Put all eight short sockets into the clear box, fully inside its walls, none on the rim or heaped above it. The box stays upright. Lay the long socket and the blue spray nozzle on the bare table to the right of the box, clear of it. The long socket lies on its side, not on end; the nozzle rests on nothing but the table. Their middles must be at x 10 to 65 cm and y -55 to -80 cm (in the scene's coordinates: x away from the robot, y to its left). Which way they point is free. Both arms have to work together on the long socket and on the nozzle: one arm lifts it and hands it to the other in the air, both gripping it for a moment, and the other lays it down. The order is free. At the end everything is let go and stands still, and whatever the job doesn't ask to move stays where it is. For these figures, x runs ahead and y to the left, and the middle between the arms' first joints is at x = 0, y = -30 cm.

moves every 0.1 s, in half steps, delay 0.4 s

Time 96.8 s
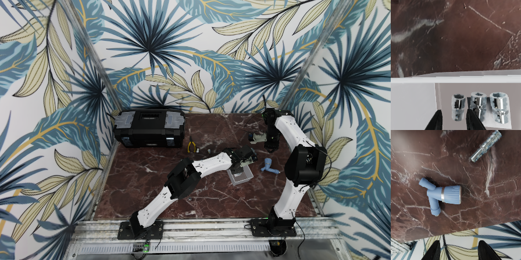C553 R603692361526596491531500595038 L559717349529590533520528406026

L504490502
L501492502
L501492502
L501492502
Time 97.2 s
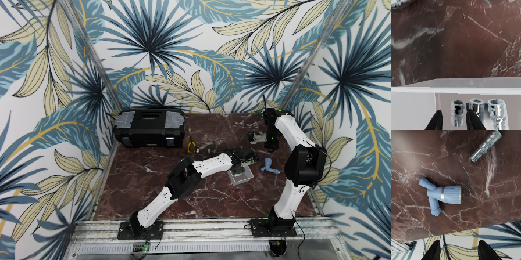C553 R603692361526596491531500595038 L561716349532589534520528406026

L501492502
L501492502
L501494502
L501492502
L500494500
L501494502
L500494500
L500494500
L500496500
L500496500
L500496500
L500496500
L500496500
L500496500
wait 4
L500450500
L499402498
L483374501495498504500
L460372500489498512500
L422430495483496523514
L393494494475496532514
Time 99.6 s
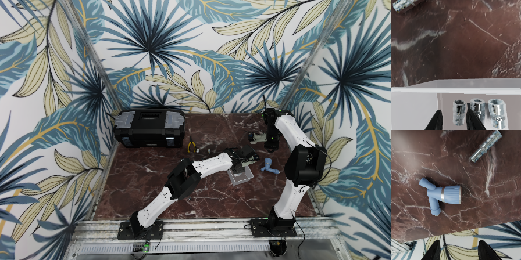C553 R603692361526596491531500595038 L562710350533588535521529407026

L370560495468496543508
L401566495472498535500
L411544494476500528500
L415522493478500521500
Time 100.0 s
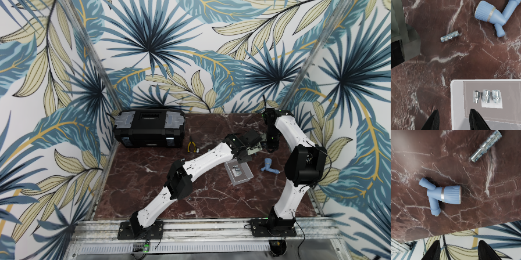C553 R603692361526596491531500595038 L561685352536585537523531408036

L405516494478500521500
L425516495482500516500
L420520502480498517500
L418526499479500518500
